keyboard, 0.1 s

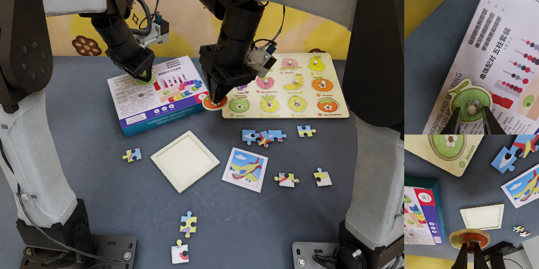R 16 443 374, -24 96 -16, 50 -2 -86, 9. L -159 507 502, 16 97 17, 75 0 -66, 27. Camera 564, -2 84 54, 100 3 0

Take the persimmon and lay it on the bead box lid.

R> x5 L> d6 r5 s8 i3 e1 l3 z9
